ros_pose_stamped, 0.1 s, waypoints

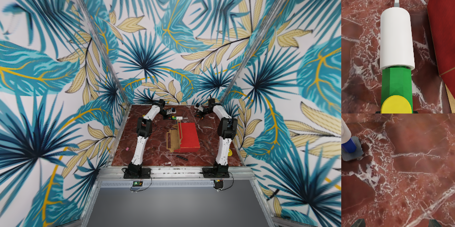R 511 -220 116, 26 65 -71, 92 -40 -3, 57. L 474 35 96, -3 -71 -70, -100 2 3, 26. Camera -105 62 890, 63 -2 -78, -1 -100 2
right_pose: {position: {x: 0.5108, y: -0.2200, z: 0.1163}, orientation: {x: -0.775, y: -0.503, z: -0.313, w: 0.219}}
right_gripper: {position: 0.0574}
left_pose: {position: {x: 0.4737, y: 0.0347, z: 0.0963}, orientation: {x: 0.650, y: -0.654, z: 0.263, w: 0.285}}
left_gripper: {position: 0.0258}

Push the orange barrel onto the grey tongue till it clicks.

right_pose: {position: {x: 0.5173, y: -0.2671, z: 0.1066}, orientation: {x: -0.811, y: -0.445, z: -0.329, w: 0.188}}
right_gripper: {position: 0.0578}
left_pose: {position: {x: 0.4741, y: 0.0351, z: 0.0960}, orientation: {x: 0.653, y: -0.654, z: 0.264, w: 0.278}}
left_gripper: {position: 0.0000}
